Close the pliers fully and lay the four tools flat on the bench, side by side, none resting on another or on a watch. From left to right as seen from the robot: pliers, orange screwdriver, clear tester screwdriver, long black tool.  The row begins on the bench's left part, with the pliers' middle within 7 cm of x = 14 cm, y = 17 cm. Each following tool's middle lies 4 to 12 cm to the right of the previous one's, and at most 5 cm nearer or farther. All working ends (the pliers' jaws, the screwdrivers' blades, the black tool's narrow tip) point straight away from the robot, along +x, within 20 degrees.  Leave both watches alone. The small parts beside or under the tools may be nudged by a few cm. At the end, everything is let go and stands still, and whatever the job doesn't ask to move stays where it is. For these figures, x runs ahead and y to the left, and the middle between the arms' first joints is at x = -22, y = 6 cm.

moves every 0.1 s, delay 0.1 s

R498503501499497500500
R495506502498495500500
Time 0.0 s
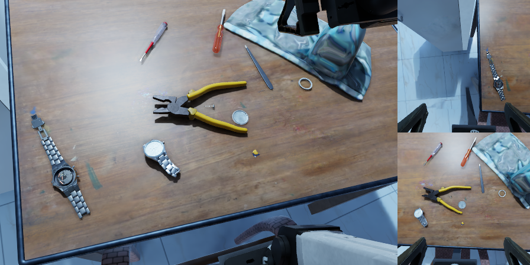C563 R545558322487588546596500527094 L412561286487590542596500530093

R484523506493482497500
R473538509489469496500
R460555514485455492500
R452562516485445490500
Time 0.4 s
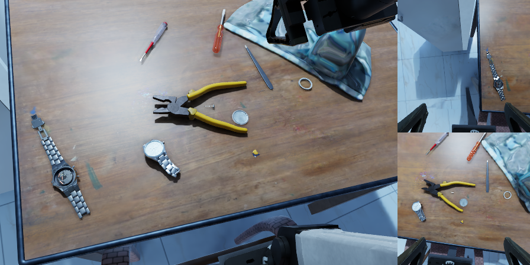C563 R542566324484592535591499542094 L412561286487590542596500530093

R448564517487439487500
R449564517489437486500
R453564516492438484500
R457563517495439482500
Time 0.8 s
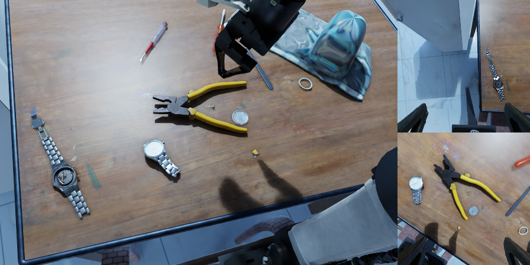C563 R525588329484599507552502585094 L412561286487590542596500530093

R464560523503450486500
R469558529508459490500
R485554518506474494500
R497552505501485495500
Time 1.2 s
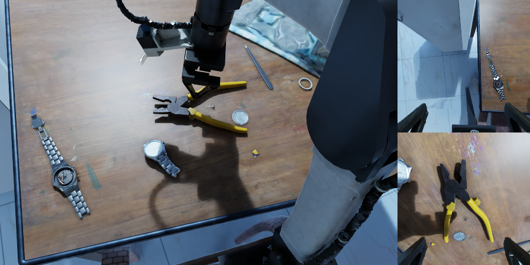C563 R513609335496600501506499600094 L412561286487590542596500530093

R504538497498492496500
R503524495498495497500
R500511497498497498500
R500506496498497499500
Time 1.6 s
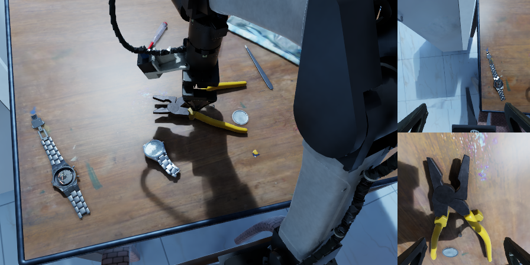C563 R514620336500600501498499600094 L412561286487590542596500530093

R500505494497498499500
R501505493497498499500
R501505492496498498500
R501505491496498498500
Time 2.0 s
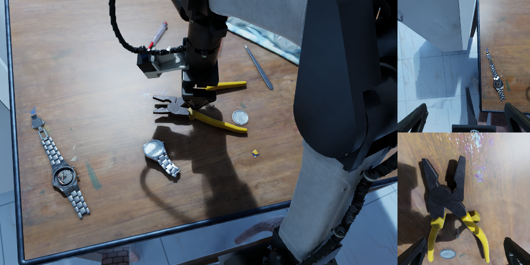C563 R513621337500600503497497600094 L412561286487590542596500530093

R501504492496498498500
R502503493497499499500
R502502495497499499500
R502501496
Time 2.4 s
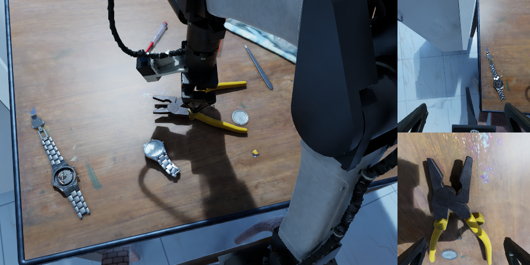C563 R513621336501600500496500600094 L412561286487590542596500530093

hold
hold
hold
hold
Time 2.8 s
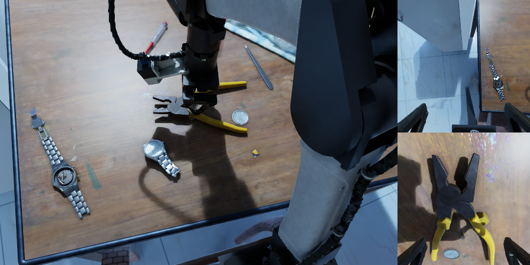C563 R514622335501600499495501600094 L412561286487590542596500530093

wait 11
R497505503502500501500
R495511504504500502500
R496517503504500502500
R497521501
R498519501501500501500
R498519500
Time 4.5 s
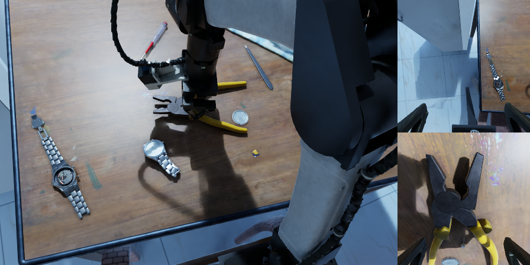C563 R514626334500600500495500600094 L412561286487590542596500530093

R499517498499500499500
R500515496
R500510498
R499507498
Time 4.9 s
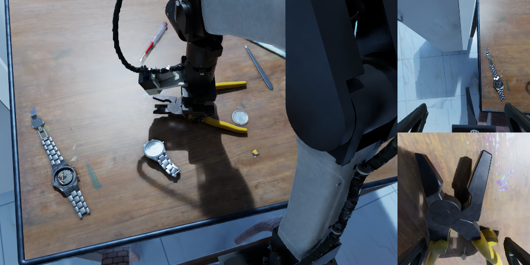C563 R514630334501600499495501600094 L412561286487590542596500530093

R499505499
R499504499
R500504498
R500504498
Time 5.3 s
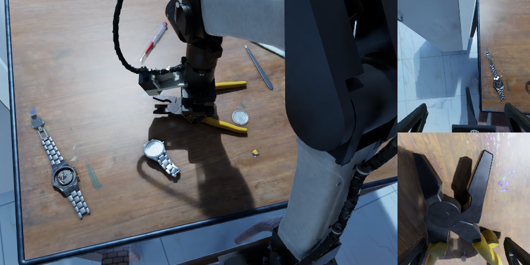C563 R514630334500600499495501600094 L412561286487590542596500530093

R500504498
R500503499
hold
hold
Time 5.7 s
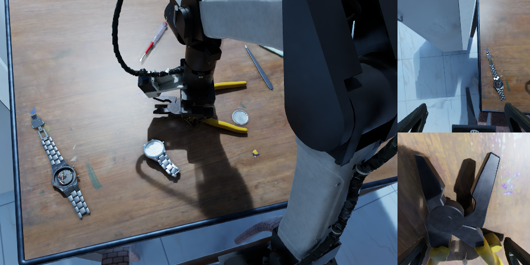C563 R514631333500600499495501600094 L412561286487590542596500530093

hold
hold
hold
R501500500499501500460
R501500500499500500460
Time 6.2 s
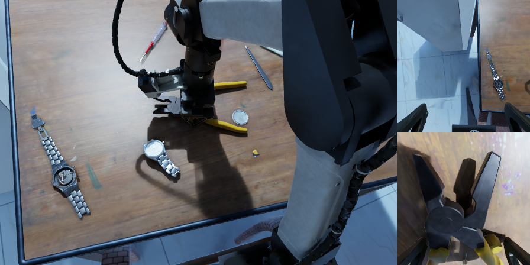C563 R514632334501600500495500600085 L412561286487590542596500530093

R500499500499500500460
R500499501500500500460
R499499502500500500460
R499499501500500500460
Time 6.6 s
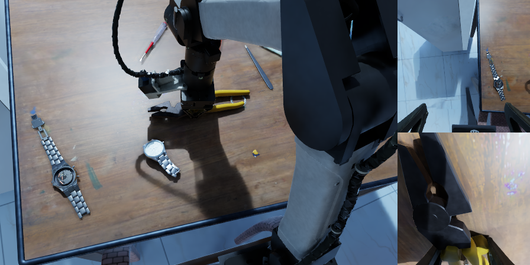C563 R514632333501600499495501600053 L412561286487590542596500530093

R499499501500500500460
hold
hold
hold
hold
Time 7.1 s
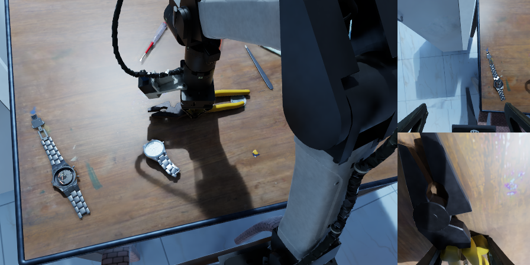C563 R514632333502600499495501600052 L412561286487590542596500530093

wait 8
R500484501
R500468501
R500452500
R501441498
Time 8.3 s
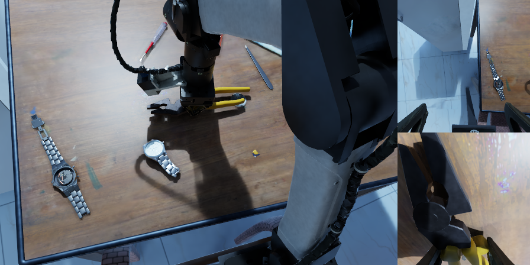C563 R513629334502600498495502600052 L412561286487590542596500530093

R495442494500506501490
R489446490500512501490
R468461486500529500490
R450475483499543500490
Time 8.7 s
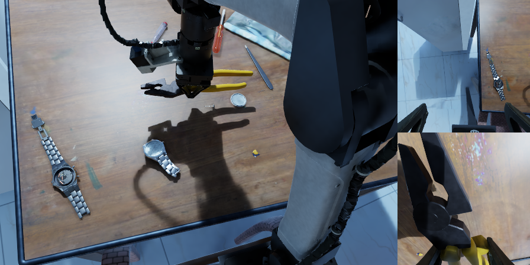C563 R510616336501600500502500600052 L412561286487590542596500530093

R435485483499557500490
R430496484498566500490
R431500485497573500490
R432497487498576500490
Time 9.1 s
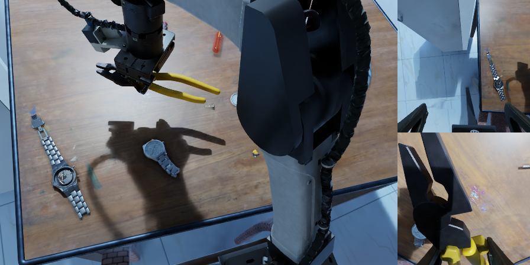C563 R486612333500600501547499588052 L412561286487590542596500530093

R429494492499576504490
R427493495501575507490
R439501497501564509490
R452510500501552510490
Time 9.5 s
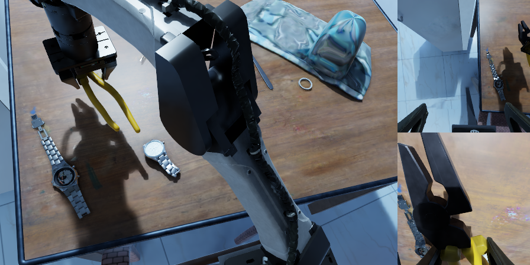C563 R459613332495600504592503540052 L412561286487590542596500530093

R484522494497535501490
R503529494495522494490
R511522497495513493490
R513517497496507493490
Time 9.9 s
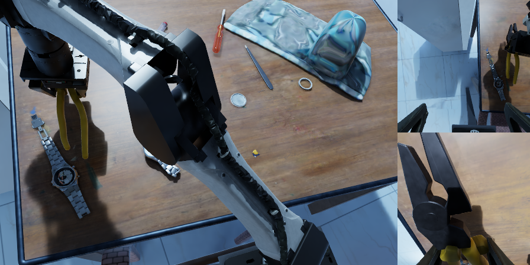C563 R451621328496600502600504508052 L412561286487590542596500530093

R511507498498504496490
R508499500500502498490
R505495502
R501488505503501502490
